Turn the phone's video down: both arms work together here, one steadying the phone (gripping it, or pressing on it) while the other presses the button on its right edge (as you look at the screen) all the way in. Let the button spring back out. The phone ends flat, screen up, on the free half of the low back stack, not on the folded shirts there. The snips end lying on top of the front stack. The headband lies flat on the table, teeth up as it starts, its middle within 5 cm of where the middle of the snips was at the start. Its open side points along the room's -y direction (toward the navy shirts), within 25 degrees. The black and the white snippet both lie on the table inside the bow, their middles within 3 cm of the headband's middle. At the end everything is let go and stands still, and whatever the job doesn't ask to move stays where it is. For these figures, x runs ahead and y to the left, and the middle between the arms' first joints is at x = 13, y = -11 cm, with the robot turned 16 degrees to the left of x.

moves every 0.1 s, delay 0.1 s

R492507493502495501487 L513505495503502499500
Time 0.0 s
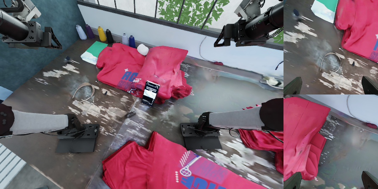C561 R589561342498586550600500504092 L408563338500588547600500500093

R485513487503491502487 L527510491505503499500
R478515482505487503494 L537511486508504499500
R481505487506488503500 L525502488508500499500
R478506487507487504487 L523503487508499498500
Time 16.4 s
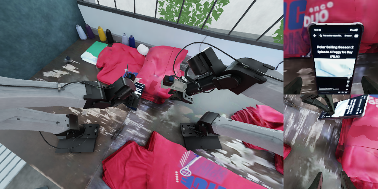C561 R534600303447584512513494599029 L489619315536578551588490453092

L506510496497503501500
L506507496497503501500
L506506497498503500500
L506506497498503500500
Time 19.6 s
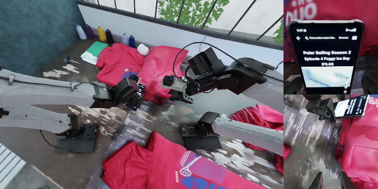C561 R534600303447584512513494599029 L493624316539578549586488451092

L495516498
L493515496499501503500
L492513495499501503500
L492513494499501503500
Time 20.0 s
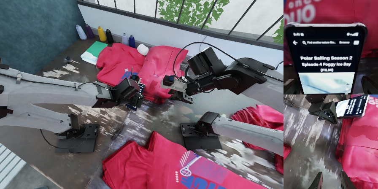C561 R534600303447584512513494599029 L494625317539578549586487451092

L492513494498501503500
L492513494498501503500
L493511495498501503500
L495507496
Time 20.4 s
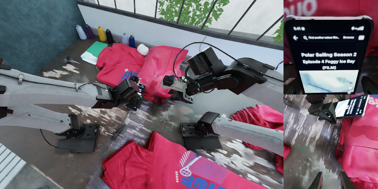C561 R534600303447584512513494599029 L493627316538578549586488451092

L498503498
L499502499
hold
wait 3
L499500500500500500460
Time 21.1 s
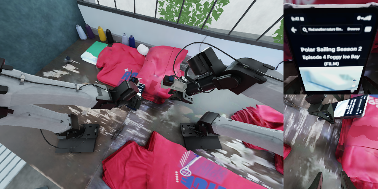C561 R534600303447584512513494599029 L492628316538579548586489451092

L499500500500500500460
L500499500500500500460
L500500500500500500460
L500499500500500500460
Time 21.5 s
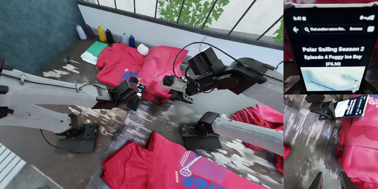C561 R534600303447584512513494599029 L492628316537579548586489451077

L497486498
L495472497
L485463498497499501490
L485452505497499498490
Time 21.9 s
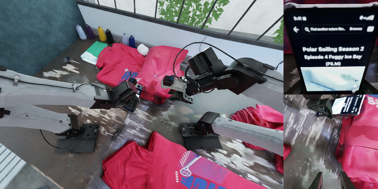C561 R534600303447584512513494599029 L487629313531584544587494451077

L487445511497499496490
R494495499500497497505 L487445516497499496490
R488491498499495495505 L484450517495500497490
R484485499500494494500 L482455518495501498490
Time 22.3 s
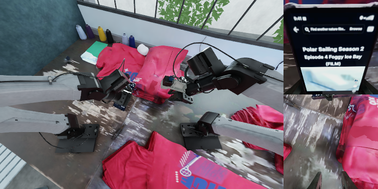C561 R533601302447584510511495599032 L476621314522591535589496455077

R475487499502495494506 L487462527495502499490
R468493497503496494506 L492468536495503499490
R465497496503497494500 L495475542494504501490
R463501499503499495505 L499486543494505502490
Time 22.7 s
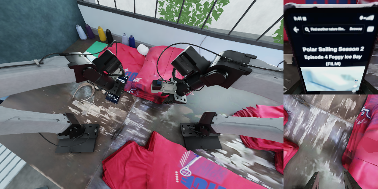C561 R525601299455589501499498600039 L467614322516596525591496459077

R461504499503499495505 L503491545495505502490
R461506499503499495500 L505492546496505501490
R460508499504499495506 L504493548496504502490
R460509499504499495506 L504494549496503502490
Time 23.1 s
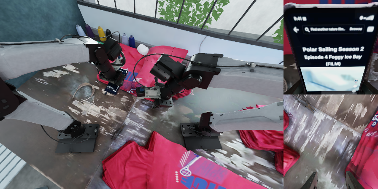C561 R513606296462593498492499600045 L465616335509599513591497458077

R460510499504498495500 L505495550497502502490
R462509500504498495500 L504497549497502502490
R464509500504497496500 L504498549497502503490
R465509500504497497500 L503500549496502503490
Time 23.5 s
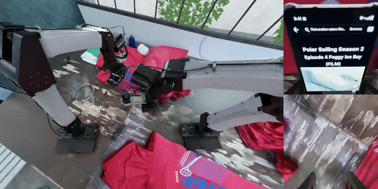C561 R502613294471596496486500599049 L465619349503600503591499458077

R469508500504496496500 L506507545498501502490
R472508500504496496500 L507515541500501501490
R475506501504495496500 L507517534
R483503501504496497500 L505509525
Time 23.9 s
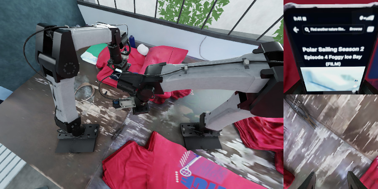C561 R493618293477597496481500598049 L466626361500600497590499457077

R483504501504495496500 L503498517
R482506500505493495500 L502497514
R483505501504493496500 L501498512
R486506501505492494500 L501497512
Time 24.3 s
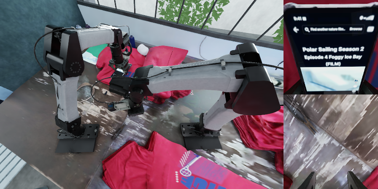C561 R489621292483598495477501597049 L467628363499600496590499457077

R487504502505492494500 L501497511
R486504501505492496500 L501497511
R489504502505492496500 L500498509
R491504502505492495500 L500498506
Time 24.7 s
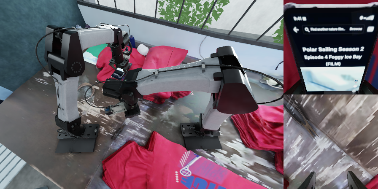C561 R487624291490599495471502596049 L467628365500600498590499457077

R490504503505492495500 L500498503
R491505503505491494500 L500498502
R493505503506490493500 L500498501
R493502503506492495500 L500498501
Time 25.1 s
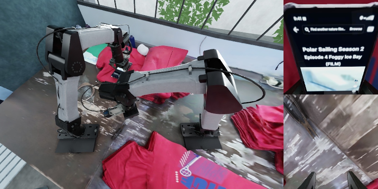C561 R486627291498600496464503593049 L467627366500600498590499457077

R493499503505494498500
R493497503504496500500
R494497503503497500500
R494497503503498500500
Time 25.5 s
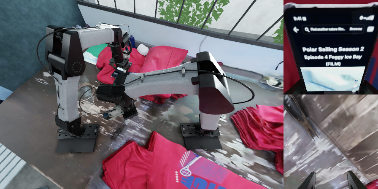C561 R485628291501600498460502592049 L467627366500600498590499457077

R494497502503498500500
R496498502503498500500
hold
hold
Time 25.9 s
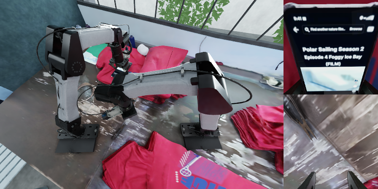C561 R484627292501600500459500591049 L467627366500600498590499457077

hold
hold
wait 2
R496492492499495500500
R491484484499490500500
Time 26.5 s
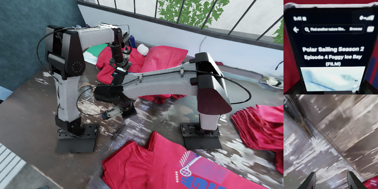C561 R484627292502600501458500591049 L467627366500600498590499457077

R483482473499486501500
R479485467500486502500
R483492470500489501500
R484496471500488500500
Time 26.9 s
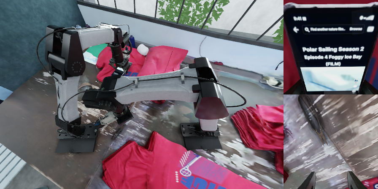C561 R479621283501600501446500584049 L467627366500600498590499457077

R484498473499488500500
R488500481499491500500
R490502482499489500500
R490503484500489500500
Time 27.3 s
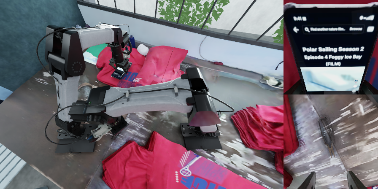C561 R474620274501600501435500576049 L467627366500600498590499457077

R491503487500490500500
R494507488500489500500
R496509491499489500500
R497508493499490500500
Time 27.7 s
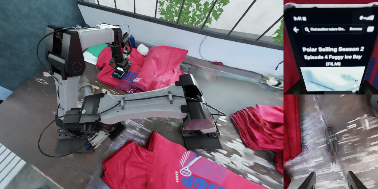C561 R471622270502600501427500569049 L467627366500600498590499457077

R497509496499490500500
R497510498500491501500
R498511499500492501500
R501510500500494499500
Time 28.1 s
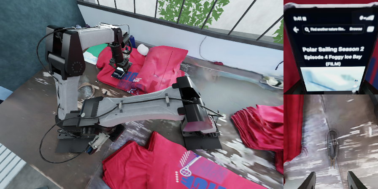C561 R470623269501600501421500561049 L467627366500600498590499457077

R505513500500496498500
R505515500499498498500
R506515500
R506512500
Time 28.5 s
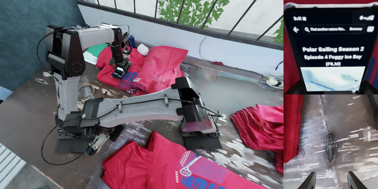C561 R469625268500600501419499558049 L467627366500600498590499457077

R506510500
R505508500
R505509500
R505508500
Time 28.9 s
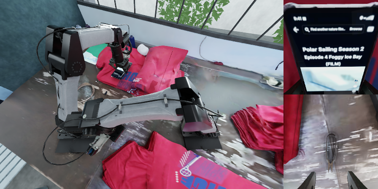C561 R469625268500600501418499558049 L467627366500600498590499457077

R504507500
R502504500
R501502500
hold
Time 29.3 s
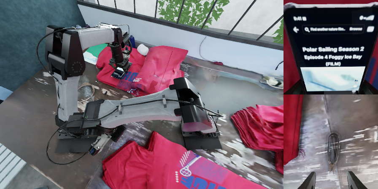C561 R470627268501600501418500558049 L467627366500600498590499457077

hold
hold
hold
R499512500500501500500 L500499500499500501517
R498523499500502500500 L500499500499500501517
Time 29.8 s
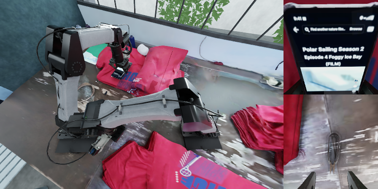C561 R470628268501600501418500558049 L467627366500600499590499457077

R500528499500503498500 L500494500499498501515
R502526498500504498500 L498493495498497501500
R501519499500504499500 L497485495499489501500
R501514499500503500500 L496477496500481501500
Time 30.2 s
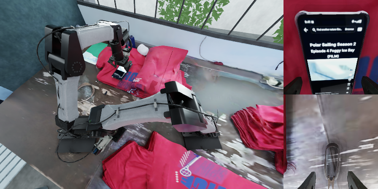C561 R470637268502600501419501558049 L468624367501600500591499458092

R500511499 L485474493501475501489
R501510499 L475475492503473500489
R501507499 L464483487502471501487
R501507499 L458494480499471502492
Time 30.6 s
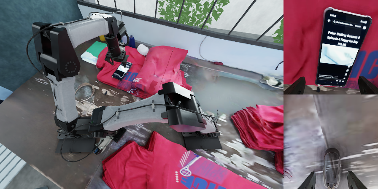C561 R469639268501600501419500559049 L463615366502600504598499478080

R501507499 L458505479498471503488
R502508499 L459510478497472503492
R502508499 L459511478497472503488
R502508499 L459510479498472503491
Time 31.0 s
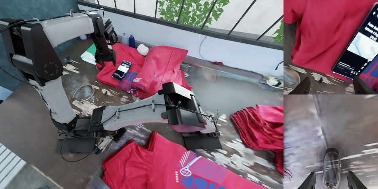C561 R469639268501600501419500559049 L450612362500600506600500507065

R502508499500502498460 L459511479498472503488
R502508499500502498460 L459512478498472503492
R503508499500502498472 L459515478497472503488
R503508499500502498479 L459516478497472503491
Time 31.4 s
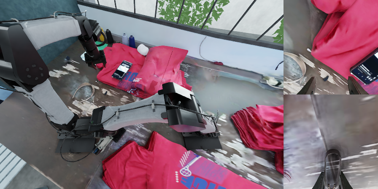C561 R469639268500600501419499559022 L436612357497600507594500534049

R503507499500502498479 L461517478497472503490
R503507499500502498479 L462517477497472503493
R503507499 L466517479497473503500
R503507499 L469518480497473503500
